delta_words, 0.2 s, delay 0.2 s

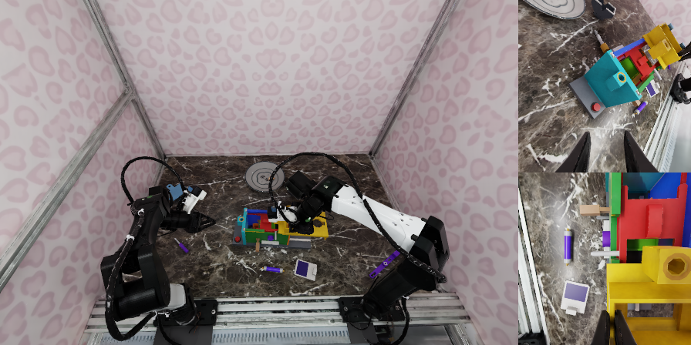R 112 709 361, -28 96 1, 6 0 100, 4. L -176 708 389, 78 57 25, 60 -56 -57, 33. Camera 874, 0 75 66, 100 0 0

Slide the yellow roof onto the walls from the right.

R left 15 down 1 away 2 tipleft 1 close 4 L right 0 tipaway 0 open 1
